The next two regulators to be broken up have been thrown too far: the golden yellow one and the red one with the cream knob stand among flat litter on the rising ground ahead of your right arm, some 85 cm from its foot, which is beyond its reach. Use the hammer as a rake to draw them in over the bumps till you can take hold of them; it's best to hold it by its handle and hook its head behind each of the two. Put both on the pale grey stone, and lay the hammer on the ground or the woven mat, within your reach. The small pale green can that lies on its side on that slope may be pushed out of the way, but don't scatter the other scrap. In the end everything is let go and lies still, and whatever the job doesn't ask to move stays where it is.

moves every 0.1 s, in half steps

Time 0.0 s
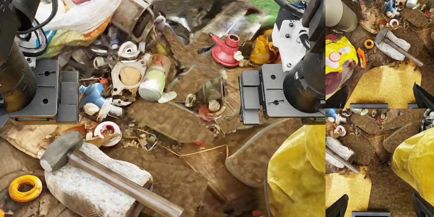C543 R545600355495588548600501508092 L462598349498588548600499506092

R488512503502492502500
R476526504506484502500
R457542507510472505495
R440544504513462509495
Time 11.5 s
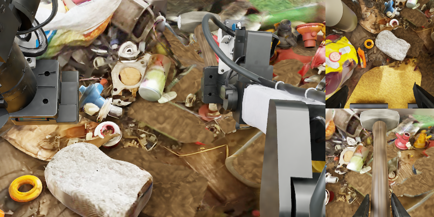C543 R535636420487552584599505512030 L462598349498588548600499506092

R577500578505540492490
R581504578503542490490
R577502572503540490490
R579504572503538490490
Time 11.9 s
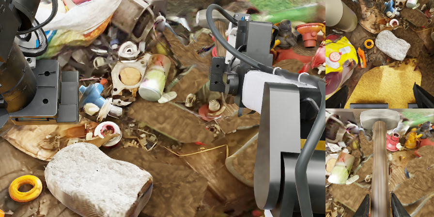C543 R542640430496554584600505501030 L462598349498588548600499506092

R583504574505538490490
R575500568507534490490
R572498561507530490490
R568496553507524488490
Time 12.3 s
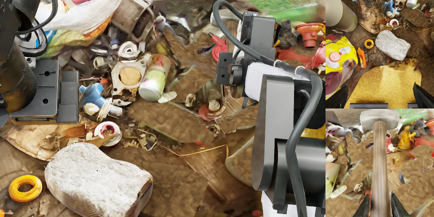C543 R548644439502556583600505494030 L462598349498588548600499506092

R562494551507522488490
R557492544507520488490
R548488536507518488490
R544486531509516489490
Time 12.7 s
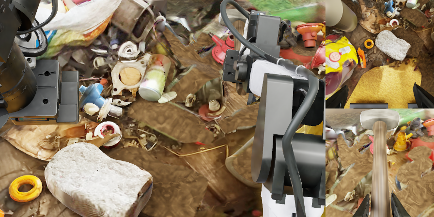C543 R553647444504556583600506492030 L462598349498588548600499506092

R542484527509516489490
R542484527507516488490
R542484529507516488490
R540484529507516488490
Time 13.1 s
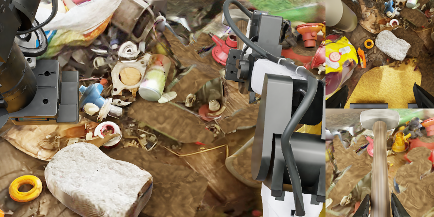C543 R554648446504556583599506491030 L462598349498588548600499506092

R540484527507514488490
R536484523507514488490
R533482518507514488490
R531480514507514488490
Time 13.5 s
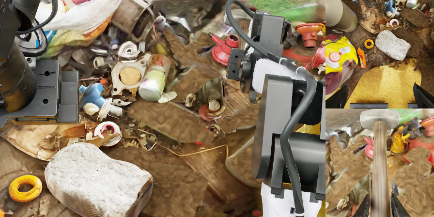C543 R556649448505556583599506490030 L462598349498588548600499506092

R529478514509512489490
R529478514509512489490
R527478514507512488490
R527478512507512488490
